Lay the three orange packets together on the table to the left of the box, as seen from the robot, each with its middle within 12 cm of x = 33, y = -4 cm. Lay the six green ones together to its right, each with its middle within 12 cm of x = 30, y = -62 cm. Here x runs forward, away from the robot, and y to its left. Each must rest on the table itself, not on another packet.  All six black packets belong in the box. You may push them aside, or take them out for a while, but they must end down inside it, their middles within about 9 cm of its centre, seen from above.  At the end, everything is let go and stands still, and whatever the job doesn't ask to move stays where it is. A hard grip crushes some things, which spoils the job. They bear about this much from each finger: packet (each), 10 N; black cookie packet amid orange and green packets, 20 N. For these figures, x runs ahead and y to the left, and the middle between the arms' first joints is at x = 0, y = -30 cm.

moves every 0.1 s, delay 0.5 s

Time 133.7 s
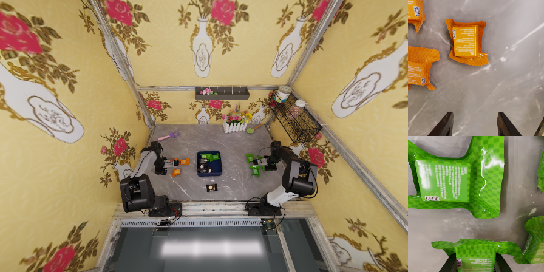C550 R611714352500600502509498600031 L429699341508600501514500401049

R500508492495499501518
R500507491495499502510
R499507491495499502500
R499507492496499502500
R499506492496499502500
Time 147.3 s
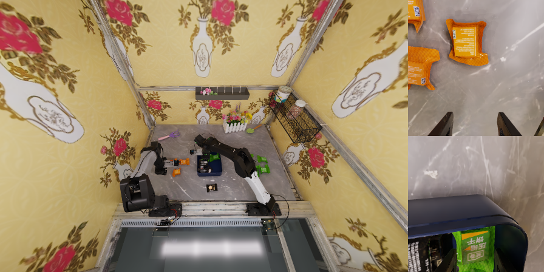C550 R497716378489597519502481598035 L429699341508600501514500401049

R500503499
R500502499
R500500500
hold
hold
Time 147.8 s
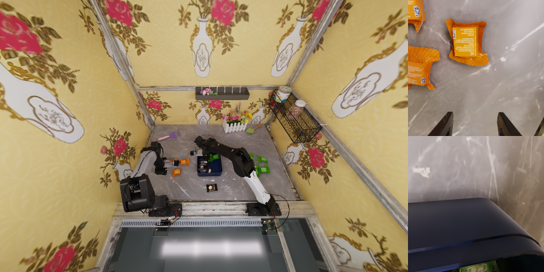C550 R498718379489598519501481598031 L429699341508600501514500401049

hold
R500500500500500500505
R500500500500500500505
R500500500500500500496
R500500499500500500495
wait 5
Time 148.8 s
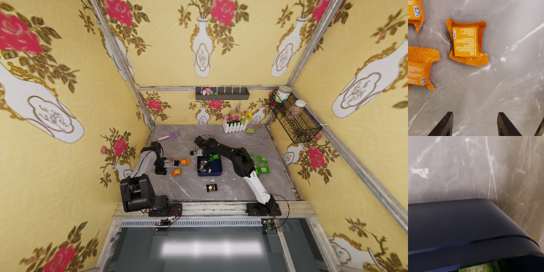C550 R498718379489598519501481598030 L429699341508600501514500401049

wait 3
R501495500
R501491500501500501500
R500484500502500502500
R500478500503500503500
R500469500504500504500
R500460500505500505500
R500450501506500506500
R498440502508500508500
R497433503510500510500
R497430503511499510500
R498442503509500509500
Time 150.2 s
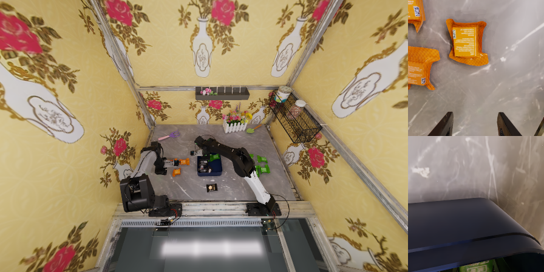C550 R498718379489597519501481598030 L429699341508600501514500401049

R498456503507500507500
R499468502505500505500
R499474501504500504500
R498473502504500504500
R498474502504500504500
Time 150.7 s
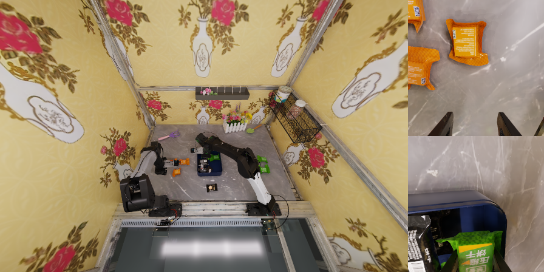C550 R498705379482595525502475597030 L429699341508600501514500401049

R498478502504500503500
R498486502503500502500
R499494502
R499499502
R499501502
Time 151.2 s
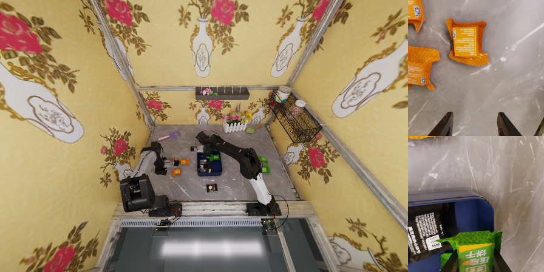C550 R498701379480594527502473596030 L429699341508600501514500401049

R499501501
R499502501
R500503501
R500503501
R500504500
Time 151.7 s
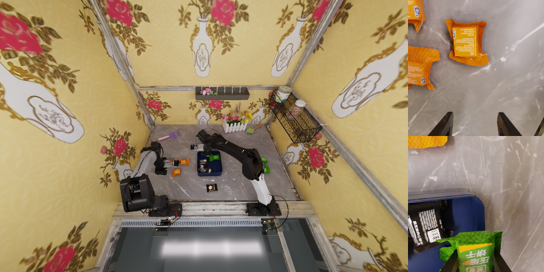C550 R497696379478593529503471596030 L429699341508600501514500401049

R500504500
R500504500
R501504500
R500504500
R500504500
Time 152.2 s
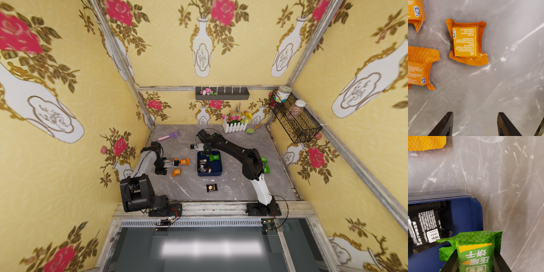C550 R497696379478593530503470595030 L429699341508600501514500401049

R500504500
R500503500
R500503500
R500504500
R509498499498500499500
R519493498
R531488495496499499500
R543483493495499498500
R537476492497499500500
R536473490497498502500
R537478487496498502500
R540484485494497501500
R544488485493497500500
R545489486493497500500
R543491484492497500500
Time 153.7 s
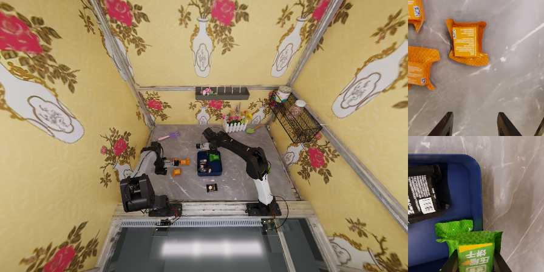C550 R511695381483595527504473596030 L429699341508600501514500401049

R542491483492497501500
R542493483492497501500
R541494482492496501500
R541495482492496501500
R541497482492496501500
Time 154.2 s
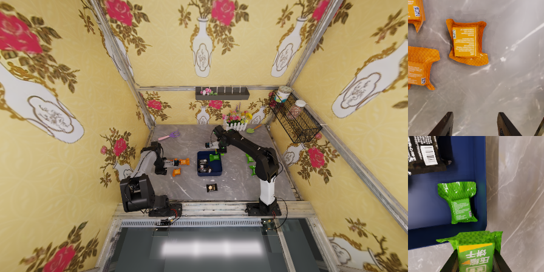C550 R528693378486597520503480598030 L429699341508600501514500401049

R540498481492496501500
R538504481492496500500
R536509481492496501500
R533513481493496501500
R528519484493497501500
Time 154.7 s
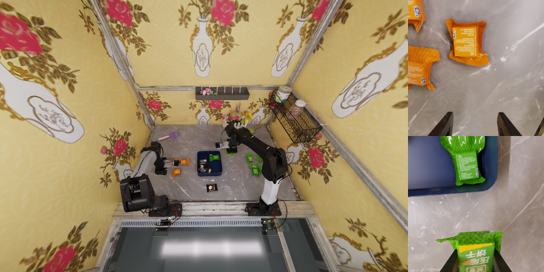C550 R546694376488599512503489599030 L429699341508600501514500401049

R521523487495497502500
R515524491497497502500
R508518493498497503500
R503517495498498503500
R500518496498498503500
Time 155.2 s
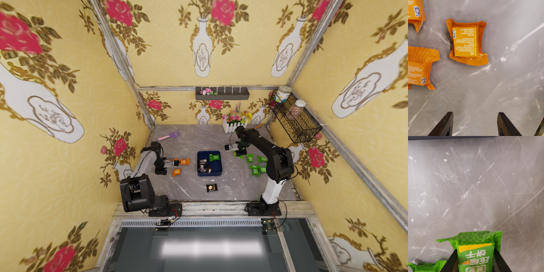C550 R563701372492600501502499600030 L429699341508600501514500401049

R500521494497499503500
R500522492496499503500
R500519492496499503500
R499515493497499503500
R498513493497500503500
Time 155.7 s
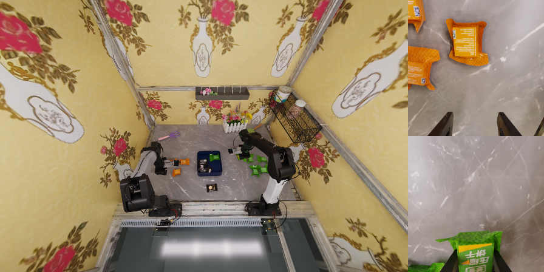C550 R568708372492600501500499600030 L429699341508600501514500401049

R498513492497500503500
R498513492496500503500
R499513491495500502500
R499510491495500502519
R498507490496500502519
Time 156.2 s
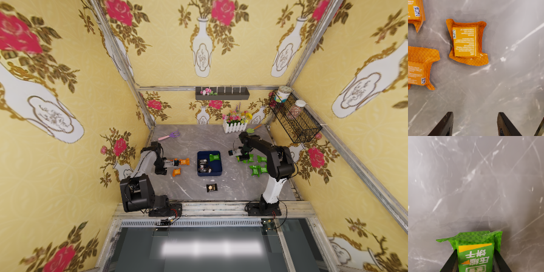C550 R569714372492600501500499600030 L429699341508600501514500401049

R499505490496500503511
R499505489496500503500
R499504490496500502500
R498503490496500502500
R498502491496500502500
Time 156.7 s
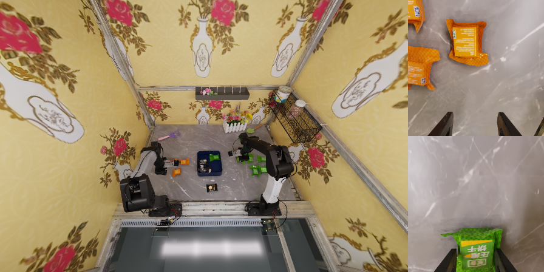C550 R569717373492600501500499600048 L429699341508600501514500401049

R498501493497500502500
R499501494497500501500
R500501495
R501500497
hold
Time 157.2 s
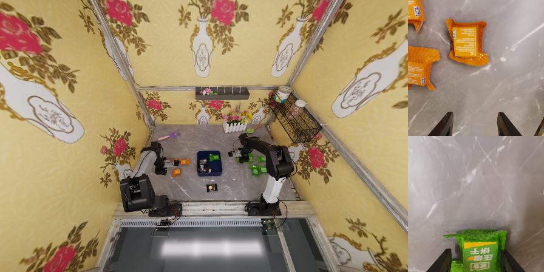C550 R569718372491600500500500600049 L429699341508600501514500401049

hold
hold
R497490501
R495480501
R489464503502500499500
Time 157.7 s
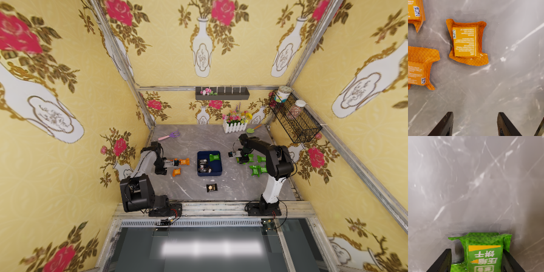C550 R568718370490599498500502600049 L429699341508600501514500401049

R485450506504500499500
R474441507507499497500
R468435506509499495500
R464446504510500493500
R464458503510501492500
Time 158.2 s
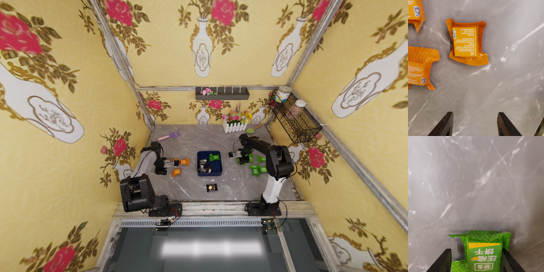C550 R568716369490599495500505600049 L429699341508600501514500401049

R469470503509502492500
R468478506509503492500
R465486510509504492500
R464495511508503492500
R462501511508503492500
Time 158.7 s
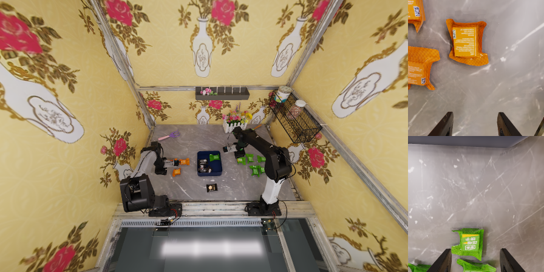C550 R554698372493600502493498600049 L429699341508600501514500401049

R463502511509503493500
R465501512510504494500
R476499511509504495500
R482502511508504496500
R486504511507504497500
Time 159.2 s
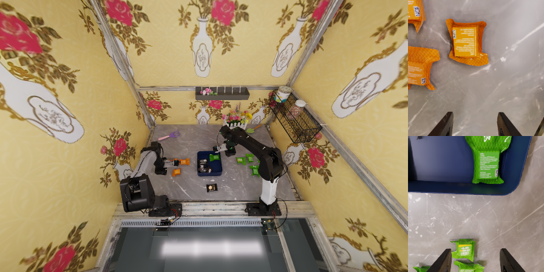C550 R538694372500600509490491599049 L429699341508600501514500401049

R486506511507503498500
R484505510507502498500
R484503511507502499500
R485501512507502500500
R487500512507502500500
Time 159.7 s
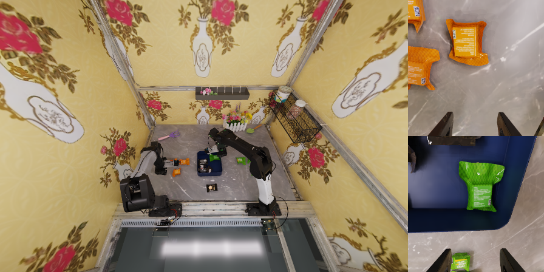C550 R528697374506599513490487599049 L429699341508600501514500401049

R487501512507502500500
R486501512508501500500
R487500511507501500500
R489498511507501501500
R491496511507502501500
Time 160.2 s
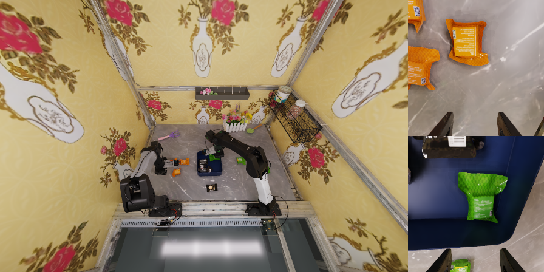C550 R524700373509599513490488599049 L429699341508600501514500401049

R493495511507502501500
R493496511507502501500
R493496511506501501500
R493496509505501501500
R495497506504501500500
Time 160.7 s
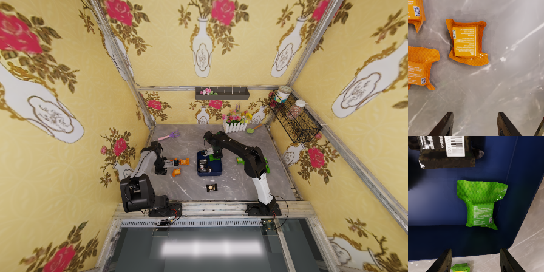C550 R523702374509599514490487599049 L429699341508600501514500401049

R498499503
hold
hold
hold
hold
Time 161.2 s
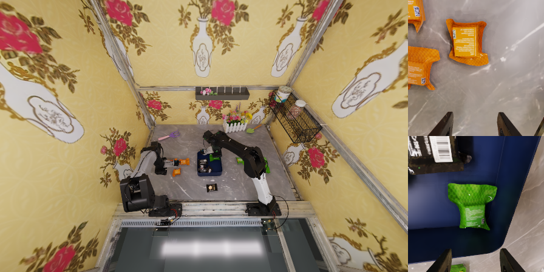C550 R521701376508598519491482598049 L429699341508600501514500401049

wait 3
R501503499
R500506498
R501508498
R501511497
R502513496
R501512496
R501512496
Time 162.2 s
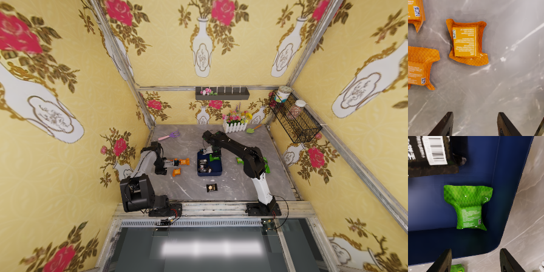C550 R520701377509598520492481598049 L429699341508600501514500401049

R501511497
R501511496
R501511496
R501512496
R501511496
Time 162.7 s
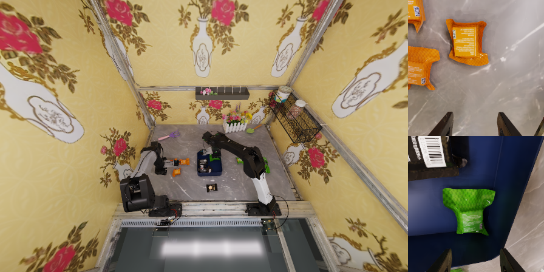C550 R521704376509598520492481598049 L429699341508600501514500401049

R500511497
R500512497
R500512496
R501514496
R501515496
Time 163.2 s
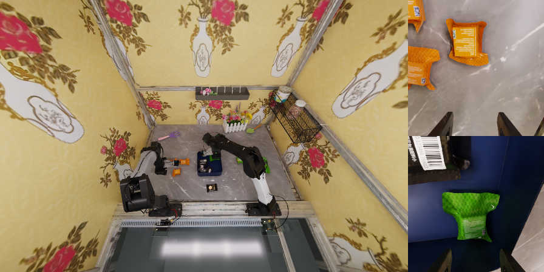C550 R521707376509598520492481598049 L429699341508600501514500401049

R502514496
R502515496
R502515497
R501514497
R502514498
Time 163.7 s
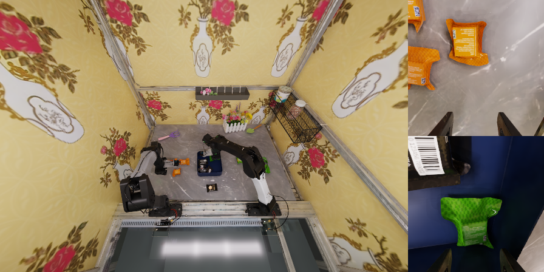C550 R520709377509598521492480598049 L429699341508600501514500401049

R502513497
R502513497
R503513497
R503514497
R503513498
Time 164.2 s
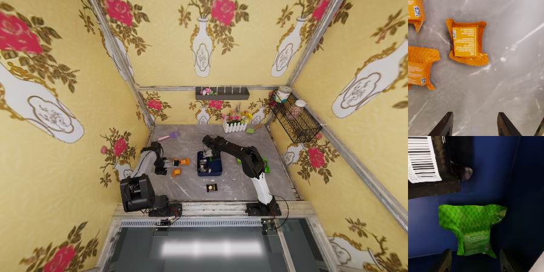C550 R520713377509598520492480598049 L429699341508600501514500401049

R503512498
R503512498
R504511497
R504510497
R505509497
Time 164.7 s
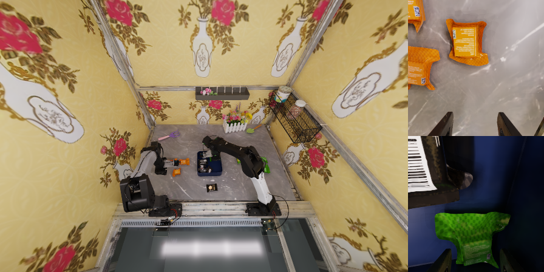C550 R520715377508597521492480598049 L429699341508600501514500401049

R504508497
R505507496498499499495
R505507496498499499495
R505507496498499499495
R503505497498499499495
